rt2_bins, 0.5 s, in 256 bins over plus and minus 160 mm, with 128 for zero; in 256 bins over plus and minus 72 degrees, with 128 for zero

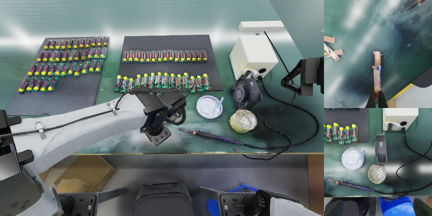R 279 -352 304, 46 0 -89, -1 -100 0, 92. L 233 6 49, 0 0 -100, -79 -61 0, 6. Camera 85 -27 573, 44 2 -90, 0 -100 -2

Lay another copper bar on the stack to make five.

0 128 128 128 128 128 128 0 128 127 119 128 128 128 255
